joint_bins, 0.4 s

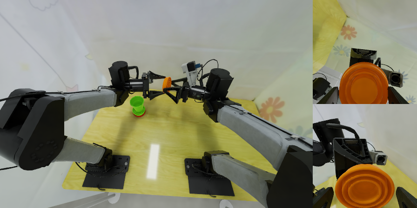R joints 7 68 32 23 -60 10, 288 -51 233, 38 92 -11, 85 -39 -35, 91. L joints -17 85 42 33 67 -108, 297 -20 231, 11 -99 -7, 47 -1 88, 69. Camera -45 -15 575, 57 5 -82, 5 -100 -3

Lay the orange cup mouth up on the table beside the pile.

128 128 129 126 127 127 240 128 128 128 128 128 128 178
